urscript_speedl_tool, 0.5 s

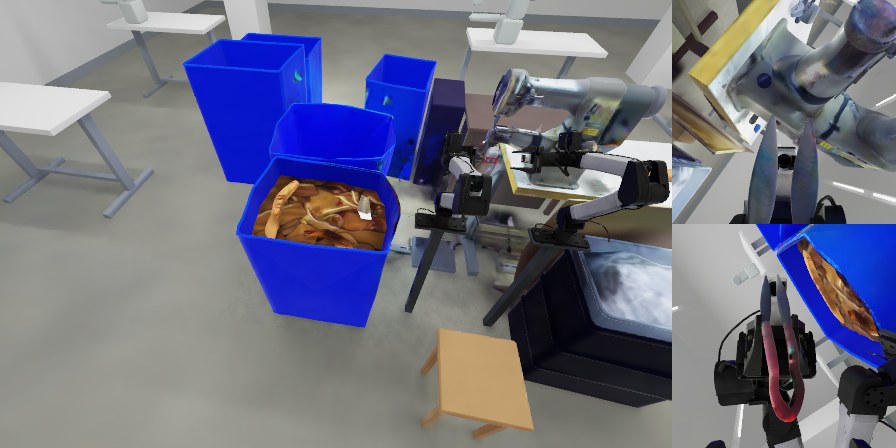R 714 739 1003, -94 22 27, 4 84 -54, 59. L 589 767 1053, 86 29 41, 2 -83 55, 30. Camera 951, 0 74 67, 100 1 0

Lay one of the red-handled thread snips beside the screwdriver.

speedl(in_tool([-0.013, -0.010, 0.015, 0.01, -0.08, 0.02]), a=5) # right
rq_move(91) # right
speedl(in_tool([-0.025, 0.007, 0.011, -0.04, -0.07, 0.02]), a=5) # left
rq_move(189) # left
